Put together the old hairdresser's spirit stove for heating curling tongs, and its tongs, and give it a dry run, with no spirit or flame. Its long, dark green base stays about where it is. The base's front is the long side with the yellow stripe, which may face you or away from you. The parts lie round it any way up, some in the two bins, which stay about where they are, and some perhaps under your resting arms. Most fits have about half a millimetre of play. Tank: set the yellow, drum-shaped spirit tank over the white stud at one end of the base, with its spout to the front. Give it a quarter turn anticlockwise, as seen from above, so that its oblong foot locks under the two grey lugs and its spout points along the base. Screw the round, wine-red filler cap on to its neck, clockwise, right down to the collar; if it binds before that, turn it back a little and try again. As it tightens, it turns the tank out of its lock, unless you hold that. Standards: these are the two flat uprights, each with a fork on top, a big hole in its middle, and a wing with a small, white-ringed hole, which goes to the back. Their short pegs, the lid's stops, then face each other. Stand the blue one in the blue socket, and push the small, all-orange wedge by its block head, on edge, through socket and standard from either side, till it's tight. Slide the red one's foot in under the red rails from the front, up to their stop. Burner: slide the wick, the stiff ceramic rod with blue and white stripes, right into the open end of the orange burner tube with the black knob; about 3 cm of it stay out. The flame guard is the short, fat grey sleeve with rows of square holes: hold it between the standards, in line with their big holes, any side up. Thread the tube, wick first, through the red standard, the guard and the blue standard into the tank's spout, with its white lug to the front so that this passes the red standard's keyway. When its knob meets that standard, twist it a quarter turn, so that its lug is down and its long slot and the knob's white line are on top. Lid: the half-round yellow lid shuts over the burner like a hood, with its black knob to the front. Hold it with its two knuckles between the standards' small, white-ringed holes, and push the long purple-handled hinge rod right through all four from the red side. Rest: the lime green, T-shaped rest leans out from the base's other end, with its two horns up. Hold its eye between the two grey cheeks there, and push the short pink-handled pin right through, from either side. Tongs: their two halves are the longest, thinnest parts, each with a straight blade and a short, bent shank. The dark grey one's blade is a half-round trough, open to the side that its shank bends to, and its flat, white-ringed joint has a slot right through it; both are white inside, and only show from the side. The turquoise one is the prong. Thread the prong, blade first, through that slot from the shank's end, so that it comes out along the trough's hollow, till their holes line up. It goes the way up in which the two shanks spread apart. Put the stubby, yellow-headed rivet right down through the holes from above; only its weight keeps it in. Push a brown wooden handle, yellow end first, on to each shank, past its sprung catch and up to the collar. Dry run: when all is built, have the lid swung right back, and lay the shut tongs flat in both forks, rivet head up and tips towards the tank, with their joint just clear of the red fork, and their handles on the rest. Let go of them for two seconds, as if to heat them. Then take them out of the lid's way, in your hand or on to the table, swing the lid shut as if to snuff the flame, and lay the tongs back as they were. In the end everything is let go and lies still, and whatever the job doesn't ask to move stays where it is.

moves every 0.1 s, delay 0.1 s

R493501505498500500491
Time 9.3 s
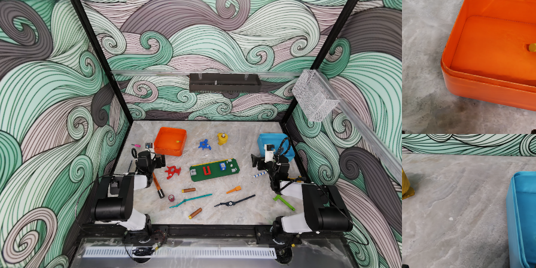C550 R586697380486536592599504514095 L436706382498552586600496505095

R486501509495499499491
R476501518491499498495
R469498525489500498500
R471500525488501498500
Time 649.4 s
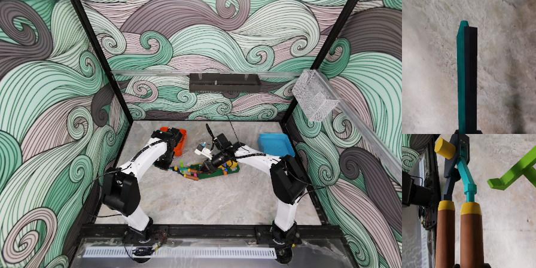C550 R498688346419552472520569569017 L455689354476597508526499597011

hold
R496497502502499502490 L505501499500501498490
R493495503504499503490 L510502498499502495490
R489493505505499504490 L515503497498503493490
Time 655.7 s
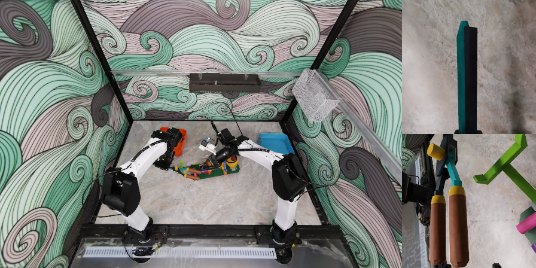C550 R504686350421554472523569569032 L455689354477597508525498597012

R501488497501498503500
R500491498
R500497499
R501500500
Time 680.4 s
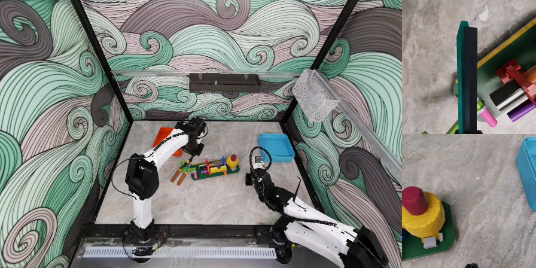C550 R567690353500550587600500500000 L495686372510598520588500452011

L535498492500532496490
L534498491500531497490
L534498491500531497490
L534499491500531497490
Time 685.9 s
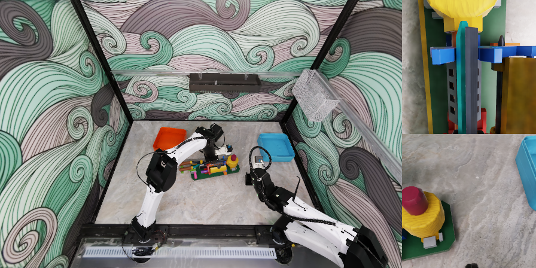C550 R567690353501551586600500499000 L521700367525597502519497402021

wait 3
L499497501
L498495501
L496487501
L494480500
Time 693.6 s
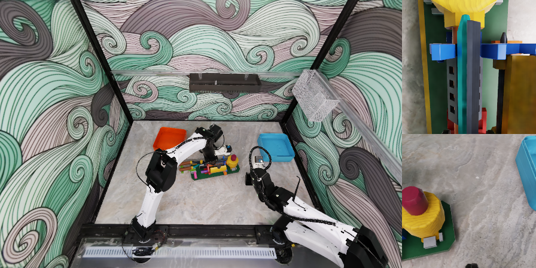C550 R567690353501550586600500499000 L520701367525597502520497402028

hold
hold
hold
hold
hold
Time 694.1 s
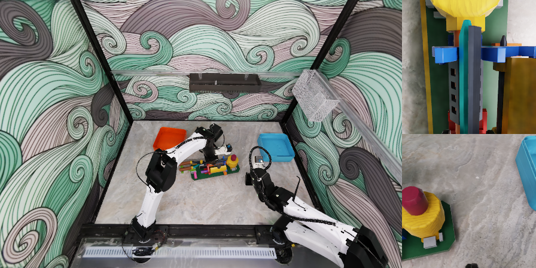C550 R567690353501550586600500499000 L521700367526597502520497402028

hold
hold
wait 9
L500501501500500501472
L500501500500500501472
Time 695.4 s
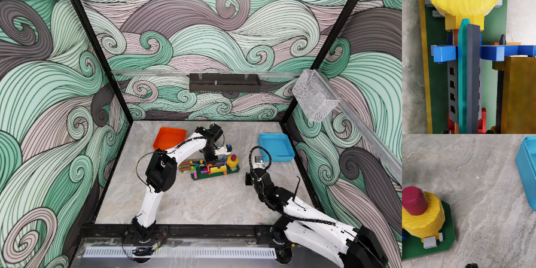C550 R567690353501550586600500499000 L521700367525597502520497402020

L499501500500500501489
L499502500500500501489
L499501500500500501489
L499501500
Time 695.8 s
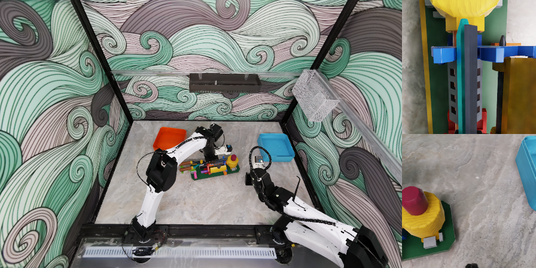C550 R567690353501550586600500499000 L521700367525597502520497402012

L498502500
L498501500
L499501500
hold
hold
L499501500
L499501500
L499501500
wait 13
R492499498501498500538 L499498500
R484498496501497500538 L499494501
R471496494502496500523 L494487499501499500490
R464493494504496501500 L489481498501498499490
R465490495505498502500 L487477497
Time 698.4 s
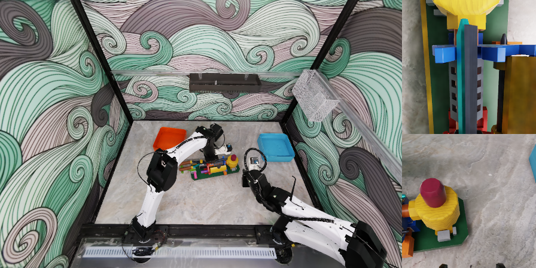C550 R560690351495551586600499507038 L520700368524597502520497402012

R466488496506500502500 L477474493501496499490
R466487497506501503500 L467470490501494498490
R464486496506500503500 L461467488502493497490
R477489498505502503500 L472468493503495496490
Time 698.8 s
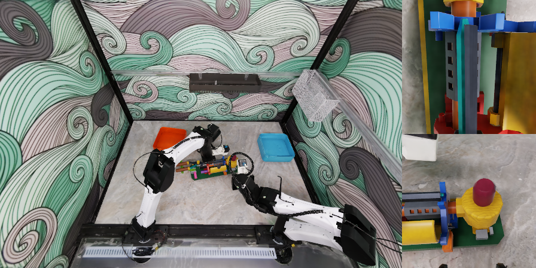C550 R545689349488549586599499515038 L515698366522598501523496403012

R478489498505502502500 L468473489501494497490
R475490498505501502500 L467477490502494496490
R468490496505499501500 L461478488503493495490
R474491497505500502500 L460475490505492494490
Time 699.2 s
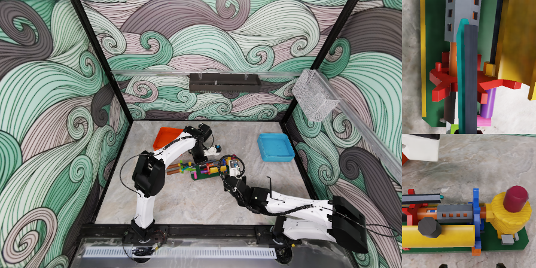C550 R535687347484547587598499519038 L503696361519598499529494405012

R482492498505501502500 L462474492507492493490
R489493499504502501500 L464477493507493493490
R494494501503503501500 L464481493506493494490
R499495502503503501500 L463484493506494494490
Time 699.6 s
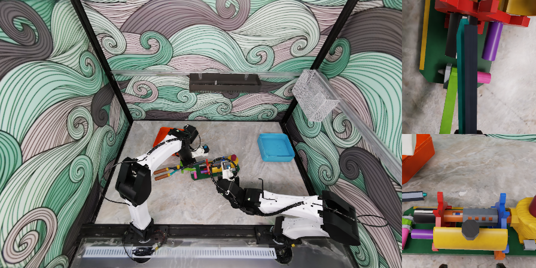C550 R527686346480544587597500522038 L488693357519598502539494408012

R503496502502504501500 L464486493506494494490
R504498501502504500500 L478486496506497494490
R504498501502503499500 L483487497507498494490
R504499501502503499500 L486489498506499494490
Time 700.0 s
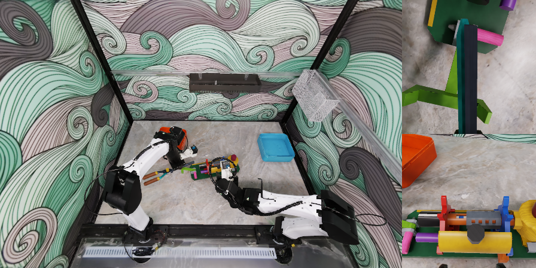C550 R527685346480543588598501522038 L476692354518598503546495411012

R503499501 L483492496505498494490
R502500500 L484490498506498494490
L489489497506499494490
L494488499506499494490
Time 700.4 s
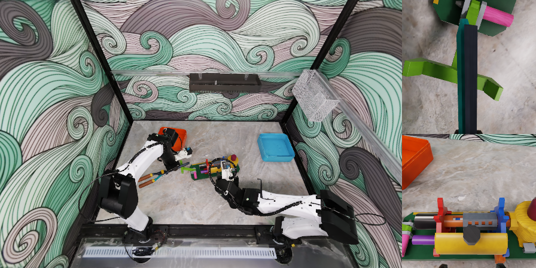C550 R527684346482542589598500520038 L470693353518598504549495413012

L497489500506500494490
L497490500506500494490
L496491499506499494490
L496490500506499494490
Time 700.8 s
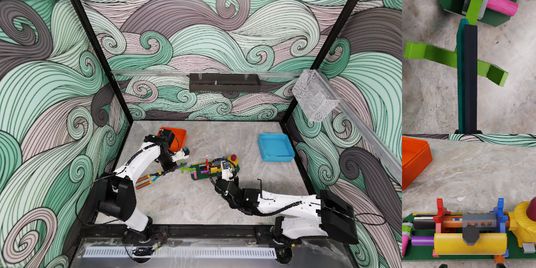C550 R527684346483542589598500519038 L467694352518598504550495413012

L497490501506499494490
L500490502506500494490
L503490502506501494490
L505489502506501494490
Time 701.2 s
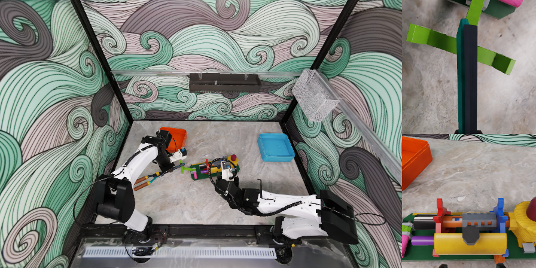C550 R527684346483542589598500519038 L464694351518598505551495414012

L505488502506501494490
L505488502506500494490
L505488502506500494490
L505490502505500494490
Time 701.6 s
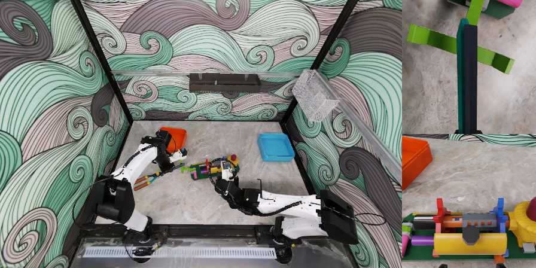C550 R527684346483542589598500519038 L464693351519598507551496414012

L504494502503500496490
L503499502
hold
hold
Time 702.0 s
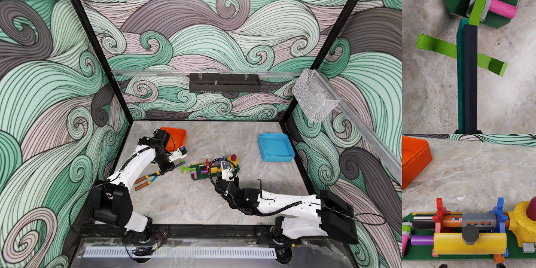C550 R527684346483542589598500519038 L465691352523597510551497414012

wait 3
R499501500499498500500
R498502500498497499500
R497504505498497499500
R497506510
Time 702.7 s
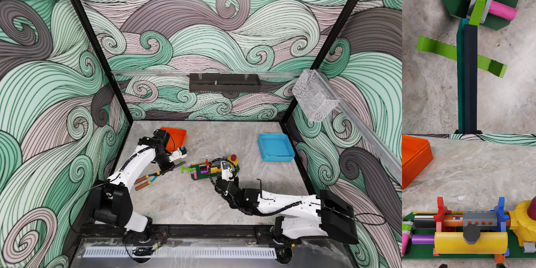C550 R527685346482542589598500520038 L466691352523597510550497414012

R495509518
R493509525
R491507524501498502500
R489503522502498503500
